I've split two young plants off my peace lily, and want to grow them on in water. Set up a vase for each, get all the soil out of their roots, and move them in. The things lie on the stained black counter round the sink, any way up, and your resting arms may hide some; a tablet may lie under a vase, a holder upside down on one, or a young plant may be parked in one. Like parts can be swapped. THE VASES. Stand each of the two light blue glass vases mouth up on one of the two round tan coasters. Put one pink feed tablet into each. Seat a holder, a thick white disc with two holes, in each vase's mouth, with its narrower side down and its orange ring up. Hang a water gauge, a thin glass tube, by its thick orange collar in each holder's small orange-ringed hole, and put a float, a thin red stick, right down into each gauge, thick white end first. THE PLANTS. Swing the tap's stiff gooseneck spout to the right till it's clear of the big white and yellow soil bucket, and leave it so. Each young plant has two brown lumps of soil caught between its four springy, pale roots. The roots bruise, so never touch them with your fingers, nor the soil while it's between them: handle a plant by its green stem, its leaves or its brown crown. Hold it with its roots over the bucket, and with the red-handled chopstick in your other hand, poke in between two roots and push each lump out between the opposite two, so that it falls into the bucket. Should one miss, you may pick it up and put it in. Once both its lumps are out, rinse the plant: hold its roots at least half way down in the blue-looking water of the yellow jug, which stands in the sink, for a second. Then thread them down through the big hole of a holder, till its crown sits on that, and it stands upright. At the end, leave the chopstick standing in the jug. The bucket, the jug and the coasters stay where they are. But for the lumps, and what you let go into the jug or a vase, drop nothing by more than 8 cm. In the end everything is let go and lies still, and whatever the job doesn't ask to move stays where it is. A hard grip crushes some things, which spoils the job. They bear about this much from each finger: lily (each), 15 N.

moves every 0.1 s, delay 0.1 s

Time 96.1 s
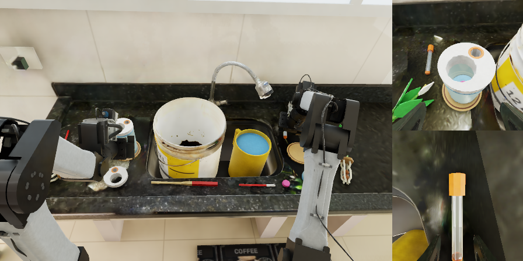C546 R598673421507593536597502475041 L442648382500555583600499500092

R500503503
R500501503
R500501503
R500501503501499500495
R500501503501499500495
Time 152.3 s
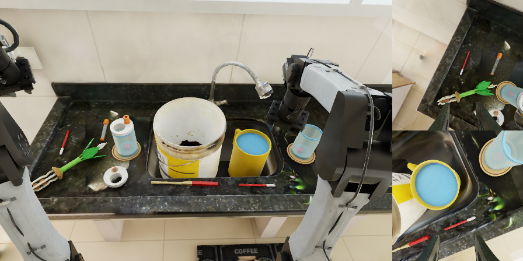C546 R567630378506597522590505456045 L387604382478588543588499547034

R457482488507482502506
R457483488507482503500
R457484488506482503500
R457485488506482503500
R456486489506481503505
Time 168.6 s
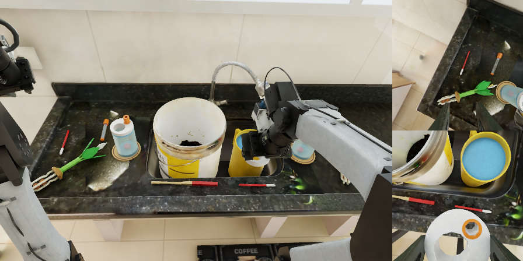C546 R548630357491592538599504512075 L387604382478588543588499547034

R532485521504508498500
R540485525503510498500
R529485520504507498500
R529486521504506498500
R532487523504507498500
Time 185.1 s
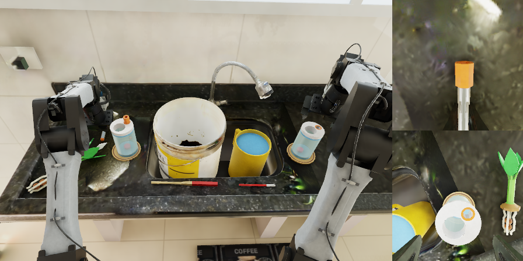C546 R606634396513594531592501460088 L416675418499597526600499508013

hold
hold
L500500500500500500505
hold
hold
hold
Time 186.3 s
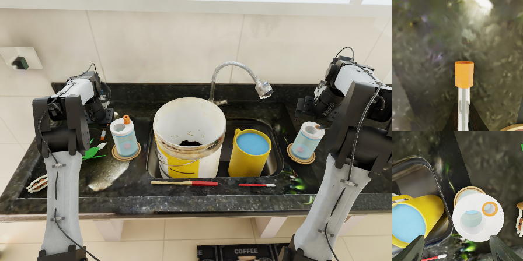C546 R597636395503595532594508468079 L419672416500598522600499507013

R463477499509488507500 L519443520513505500500
R463480498508488507494 L519438521515505500500
R461482497508488508494 L520437522516505500500
R454481496508486509500 L523434523517506500500
R462480497508489507500 L520440519515506500500
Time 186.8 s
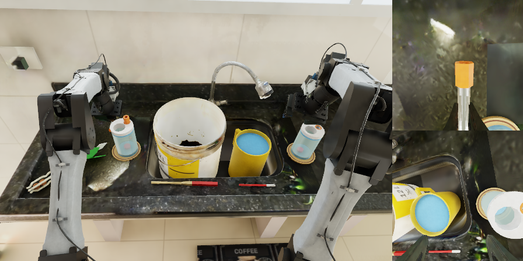C546 R584631395489591539596519482073 L428663421502595530600498500013

R462479498508488507494 L522440517516506500500
R460480496508488508494 L524439517516507500500
R455480495509486509500 L529436514516508500500
R462481495508489508500 L524444512514507500500
R462480495508488508494 L526445509515507499500
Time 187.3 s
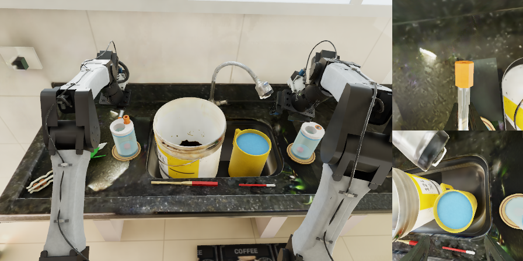C546 R571628395475587542596529496067 L438651426506591542600498491013

R460480495508488509494 L528447506515507499500
R454479494509486510500 L532445504515508499500
R462481494508488508500 L527449504513507499500
R462480493508488508494 L529449502514508498500
R460480492508488509494 L530450500515508498500
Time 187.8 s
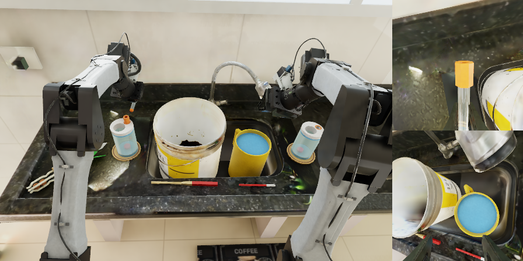C546 R559624396462581544592537510061 L451642429511585552598498482013

R455479491508486510500 L534449497516509498500
R463481491507489508500 L529451497514508498500
R463480492507489508494 L531452494514509498500
R461480491508488509494 L532453492515509498500
R455479491508486510500 L535453489516510497500
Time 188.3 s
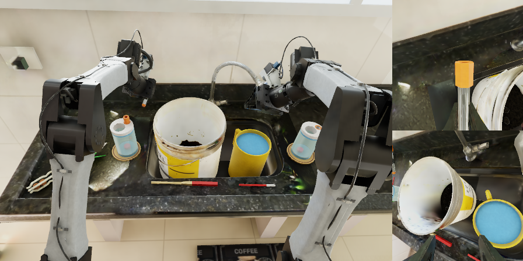C546 R547621395450575544587544523052 L463635428519577561596499472013

R463481490507488509500 L529456491513508498500
R464480489507488509494 L530457488513508497500
R462480489507488509494 L531459485515509497500
R456478488508486510500 L535459481516510497500
R464480488507488509500 L529461484513508497500
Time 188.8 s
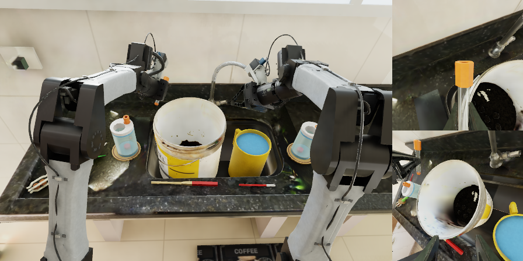C546 R534617395438567541578550538046 L477629424528567568593500462013

R465481487506489509494 L528463481513509497500
R463480488506488510494 L528466478515509496500
R457479487507486511500 L531468473516510496500
R465482487505489509500 L525470477513509497500
R478488488502493507500 L524473475512509497500
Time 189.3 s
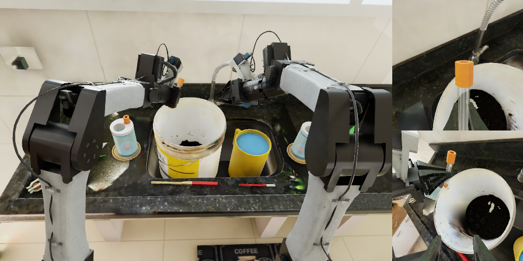C546 R521612395427557537567552552040 L490626416539556573588502452013

R489492489500496505500 L523474472514509496500
R493493491500497503500 L524477468515509495500
R494494491500498503500 L522477473512508496500
R494494491500498503500 L518479476510507497500
R494494491500498503500 L513477480510506497500
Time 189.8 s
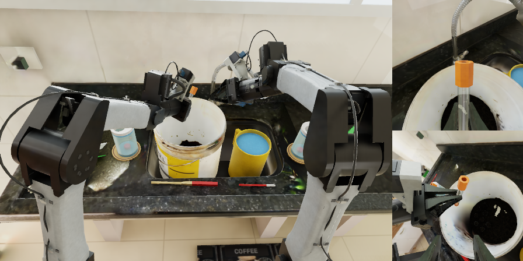C546 R518611394424555535564554555040 L500627406549545574582505443013

R495494492 L512477480511506497500
R496493495 L511476483510505497500
R497493497 L509476485509505497500
R499496498 L507476488508504498500
L506475489508503498500
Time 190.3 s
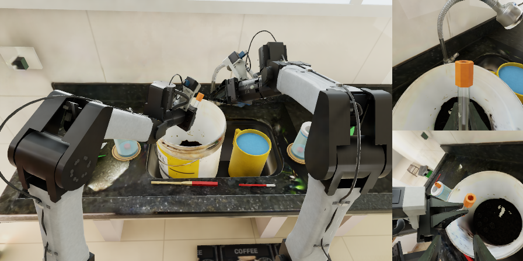C546 R517610392422553534562555556040 L505628400554540574579506439013

L506475490509503497500
L505475491509503497500
L504477491508503498500
L503476492507502498500
L503474494507502498500
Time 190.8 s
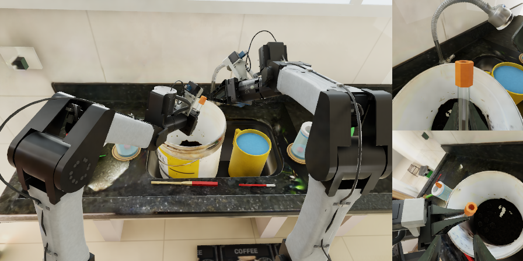C546 R517610392422553534562555556040 L507628397557537574577508437013

L501473496507502498500
L500473498507501498500
L500473498506501498500
L499473498506501498500
L500477498505501498500
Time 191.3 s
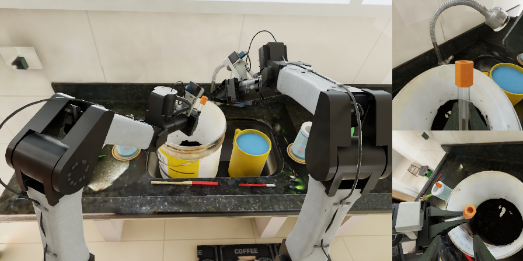C546 R517610392422553534562555556040 L508626396558535574577508436013

L500488499503501499500
L499498500
L499502500
L499502500
hold
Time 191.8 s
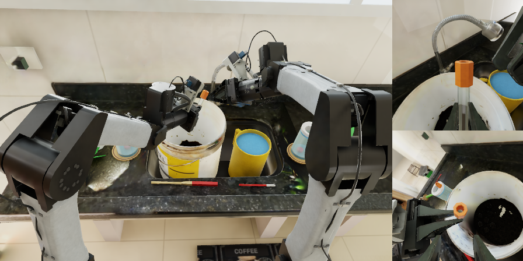C546 R517610392422553534562555556040 L508621396559531574576510436013

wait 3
R494502506502497500500
R489503511503495501500
R486503514503493502500
R488503513503494502500
R490501512503494503500
R490499511504494503500
R489499512504494503500
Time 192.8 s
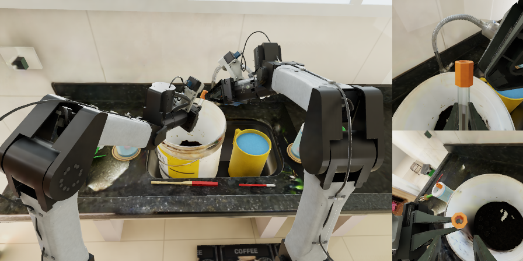C546 R514611394420551531558555560040 L508621396559531574576510436013

R488500510503494502500
R488500510503494502500
R489500511503494502500
R491501509503495502500
R493501507502496502500
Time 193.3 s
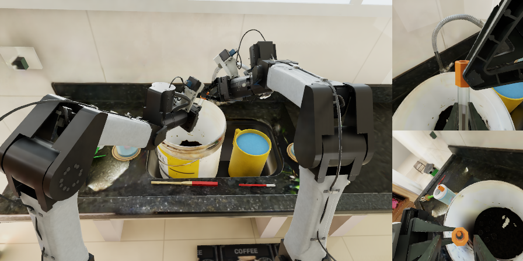C546 R511611397418549529555554564040 L508621396559531574576510436013

R495500505501496502500
R495500505501497501500
R496500505501497501500
R496501504
R497502503
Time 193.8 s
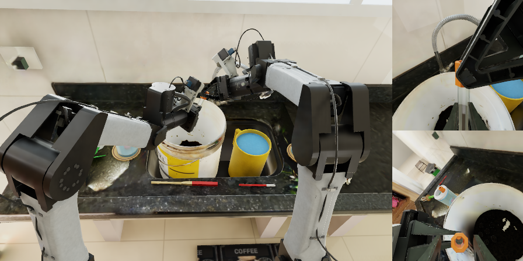C546 R510611398417548528553554566040 L508621396559531574576510436013

R498501501
hold
hold
hold
hold
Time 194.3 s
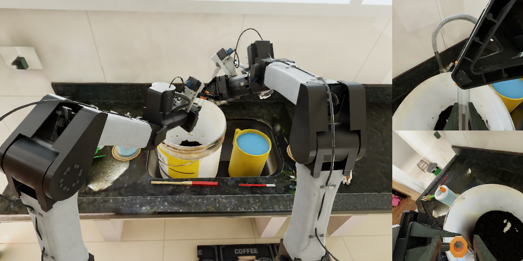C546 R509611399416547526551554567040 L508621396559531574576510436013

R500501500500501500495
R500501500500501500495
R500501500500501500490
R501501500500501500490
R501502500499501500490
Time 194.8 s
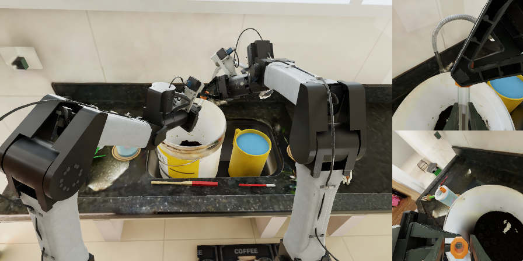C546 R509611399416547527551553567030 L508621396559531574576510436013

R501502499499501500490
R501502499499500500490
R501502499499500500490
R500502498499500500491
R500502498499500500495
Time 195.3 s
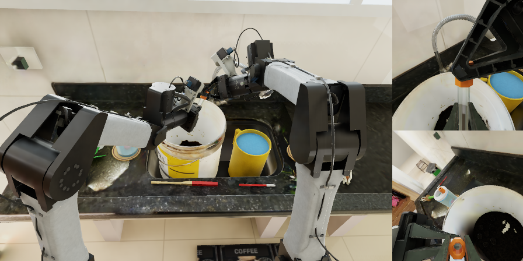C546 R509611399416547527552553567018 L508621396559531574576510436013

R500502498499500500495
R500501498499500500495
R500501498499500500505
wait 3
L500498501501499500528
L500498501501499500528
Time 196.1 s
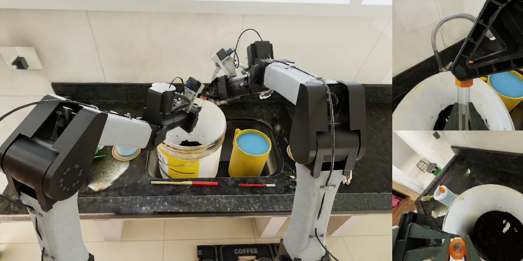C546 R509612399416547527552554567018 L508622395559532574576509435019

R500497500 L499499501501499500515
R500495502 L499498501
R500495502
R500495502
R500495502 L493495492
R500495502 L487490486
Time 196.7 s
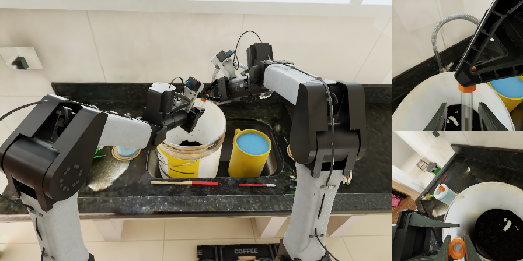C546 R509613398416548526552555566018 L508622395559531574576510435040

R500495502 L485486481
R500495502 L488484487
R500495502 L488488489
R500496501 L489495488
R500498501 L489496487
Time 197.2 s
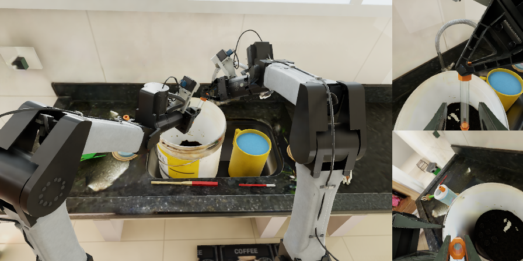C546 R509612399416548527552554566018 L504618391559530575576510436040

L491493489
L492493490
L493494490
L493495489
L493495489
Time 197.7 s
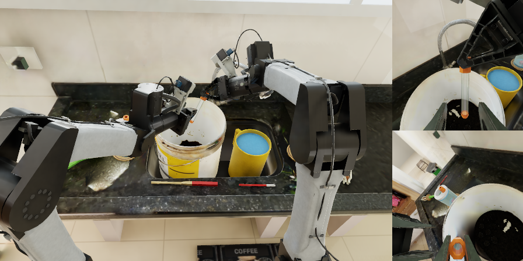C546 R509612399416547527552554566018 L501616388558531576577510437040

L494497491
L496498494
L498500495
L498500496
L498500496
L498500496
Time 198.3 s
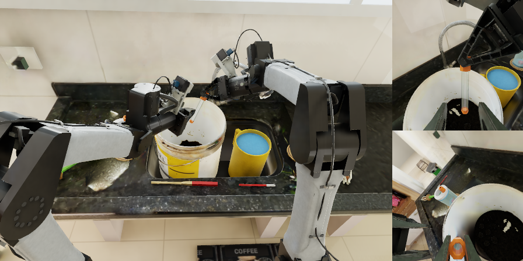C546 R509612399416547527552554566018 L500615386558530576577510437040

L498499496
L499499497
hold
hold
hold
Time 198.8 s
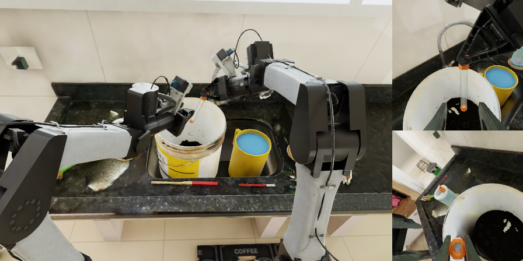C546 R509612399416547527552554566018 L500614385559531575576510436040

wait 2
R515500500502502498500
R530500501504503496500
R542500500505504494500
R539498501505504494500
R539496499507504493500
R540497498508504492500
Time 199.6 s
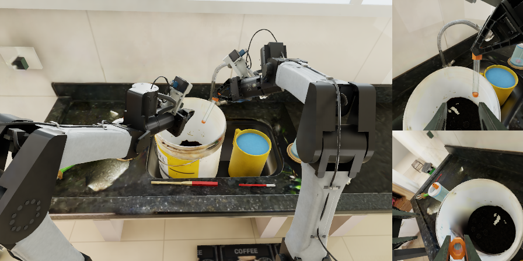C546 R520612399419550530556551565018 L500615385559531575576510436040

R546497498508505491500
R536500498506504492500
R535504497505504492500
R538505496505504492500
R546504496505505491500
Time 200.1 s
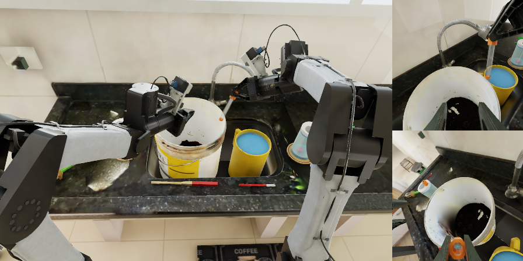C546 R533611399424553538562541567018 L500615385559531575576510436040

R536504496504504492500
R535504496504503492500
R538503496505504491500
R546501497506505490500
R536500497505504492500
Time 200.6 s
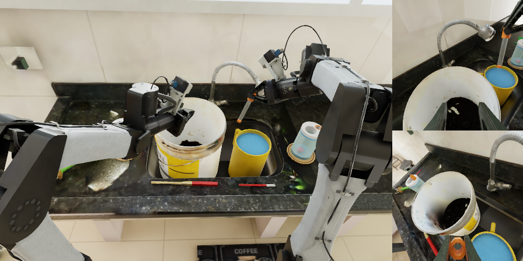C546 R548612399430556545569533565018 L500615385559531575576510436040

R535499497505503492500
R537497497506503491500
R546497498507505490500
R536498498505504492500
R535499497504504492500
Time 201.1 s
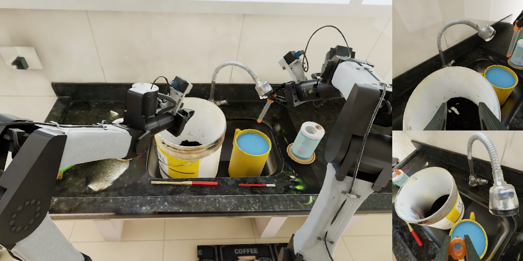C546 R563612399438558553574523563018 L500615385559531575576510436040

R538499498504504492500
R546500498505505491500
R536502498503504493500
R535507498502503493500
R538509498502503492500
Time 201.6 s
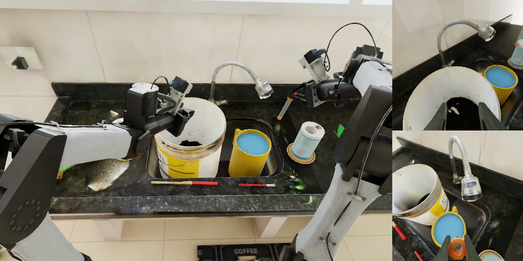C546 R577609398446558560579512560018 L500615385559531575576510436040

R547510499503505492500
R537514499500504494500
R536516499499504495500
R539516500500504494500
R546515499501505493500
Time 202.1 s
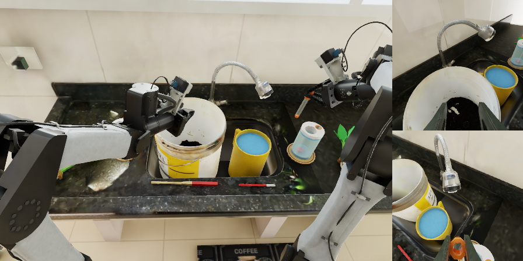C546 R590607398453558566582501557018 L500615385559531575576510436040

R537515498500504495500
R532517499499503496500
R529518501499503496500
R529520500498503497500
R528520499498504498500
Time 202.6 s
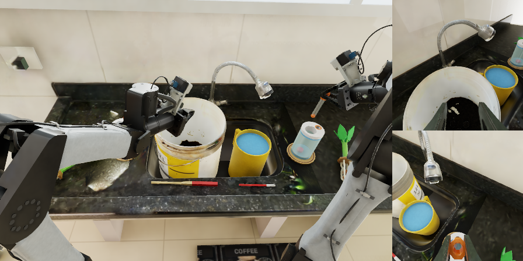C546 R602608398460558571584493554018 L500615385559531575576510436040

R524519500498503498500
R518520500497502499500
R513522501496502500500
R510524501496502501500
R510525500495502501500
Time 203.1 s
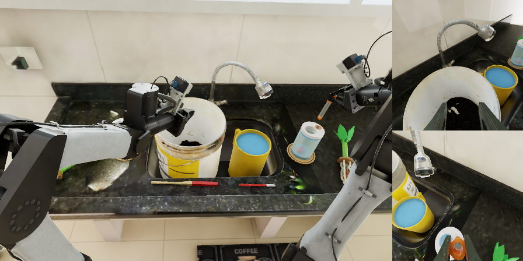C546 R607610398462558572585491552018 L500615385559531575576510436040

R509526500495502502500
R509527499494502502500
R508524499495502502500
R508520498495502502500
R508518498496502501500
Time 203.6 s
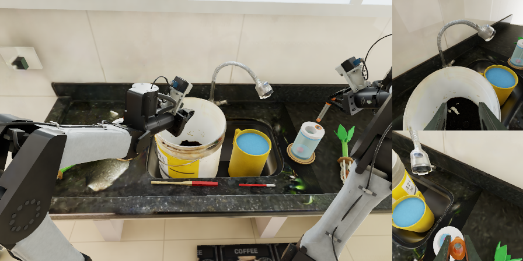C546 R608613399461559571585493552018 L500615385559531575576510436040

R508518498496502501500
R508517498496502501500
R506515498496502501500
R504510498
R501505499
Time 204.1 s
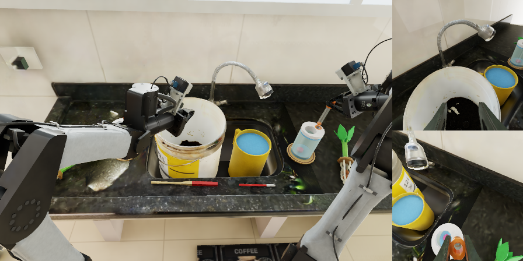C546 R609616398462561570586495551018 L500615385559531575576510436040

R500503499
R499502499
R499502499
R499502499
R499502499
R499502499
R499502499
R499502499
R499502499
R499502499
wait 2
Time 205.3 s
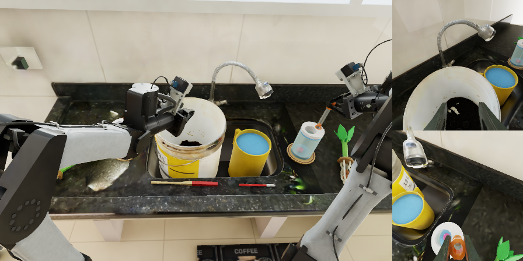C546 R609617398462561569586495551018 L500615385559531575576510436040

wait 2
R501500500
R502500500
hold
R501499501
R501498502
R500497502
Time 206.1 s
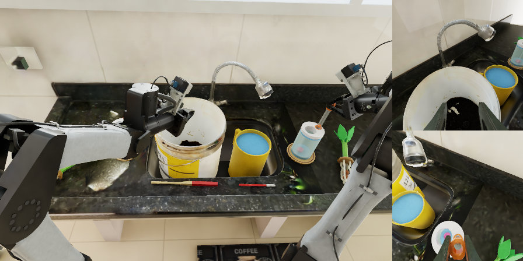C546 R610618398462562569586496551018 L500615385559531575576510436040

R501497501
R501496502
R501496502
R501496502
R501496502
R500496501
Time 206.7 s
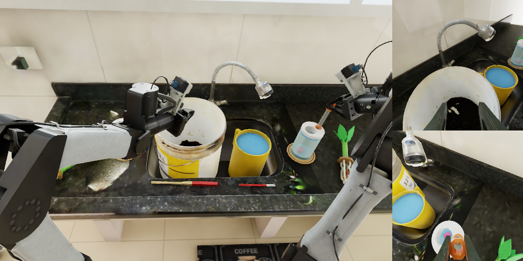C546 R610618398462562569586496551018 L500615385559531575576510436040

R500497501
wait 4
R500501500
R500503500
R500505500499499501500
R500507501
R500509501
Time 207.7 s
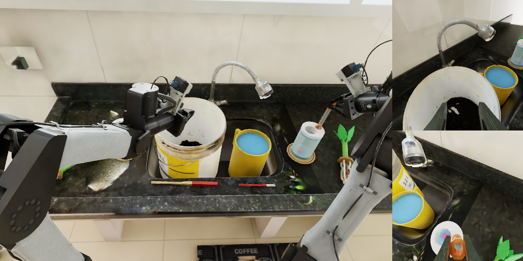C546 R610618398462562569586496551018 L500615385559531575576510436040

R500508500499500502500
R500507500
R500508500
R500510500498500502500
R499511500498500503500
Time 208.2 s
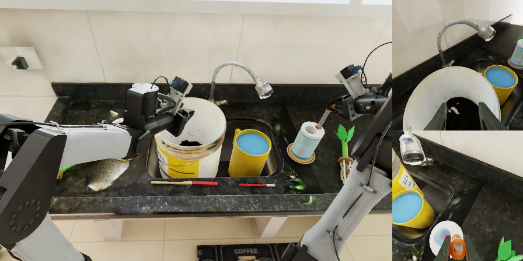C546 R610619399462562568586496551018 L500615385559531575576510436040

R500510500
R500507500
R499503499
R499502499
R499502499
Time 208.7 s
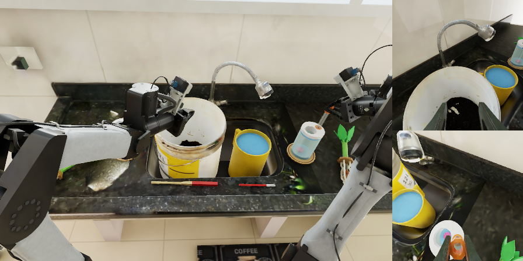C546 R610621399461562568586498552018 L500615385559531575576510436040

R499502499
R499502499
R500502499
R499502499
R500502499
R500502499
R500502499
R499502500
R499506500
R500509500498500501500
R500507500
R500504500
hold
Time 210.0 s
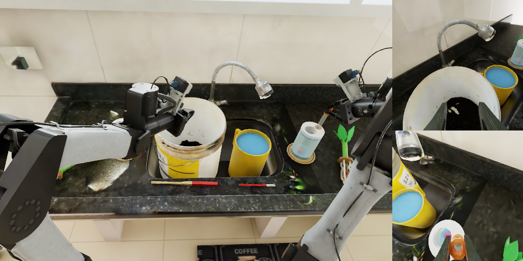C546 R610623399460562567586500552018 L500615385559531575576510436040

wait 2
R501498501500500499500
R502497503502500498500
R503500504501500498500
R503504504
R503510504499500500500
R503513504
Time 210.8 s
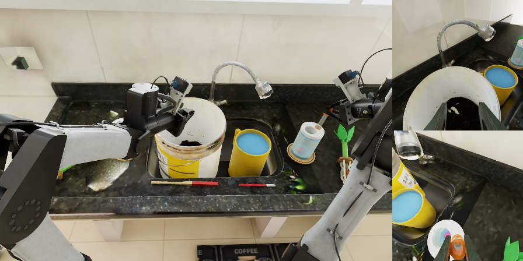C546 R611624399460562567586500552018 L500615385559531575576510436040

R503516504498500501500
R502517503498500501500
R502512503
R502510502499500500500
R502509502499500500500
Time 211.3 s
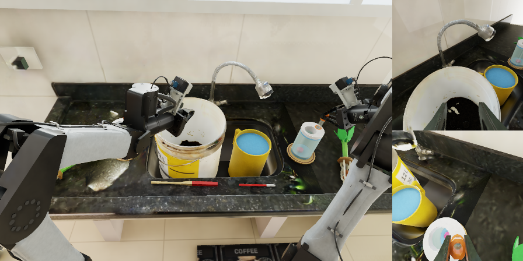C546 R611631399458563565586505552018 L500615385559531575576510436040

R501510502
R502509502499500500500
R501509501499500500500
R501510501498500501500
R500510501
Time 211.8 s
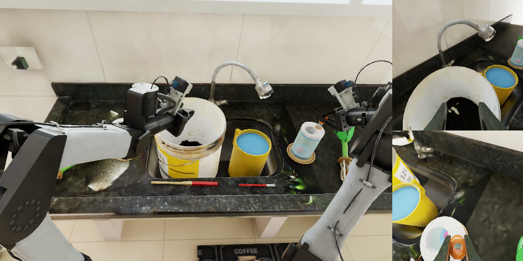C546 R611634400457564564586506551018 L500615385559531575576510436040

R500510501498500501500
R501507501
R501505501
R501503501
hold
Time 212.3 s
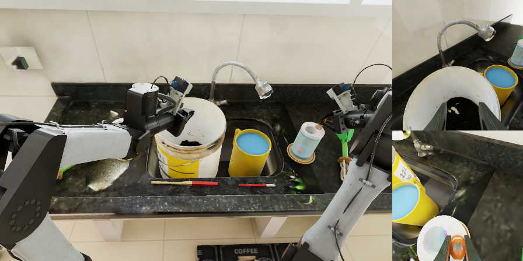C546 R611636399456564563585508551018 L500615385559531575576510436040

hold
hold
hold
hold
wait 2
R501499501501500499517
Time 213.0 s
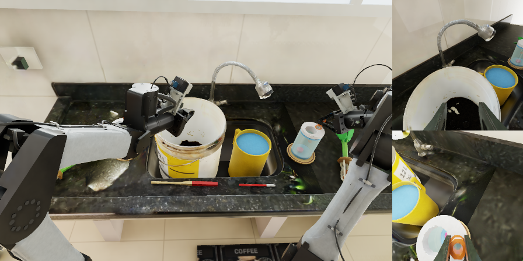C546 R611637400456564562585509551018 L500615385559531575576510436040

R501499501501500499517
R501499501500500499510
hold
hold
hold
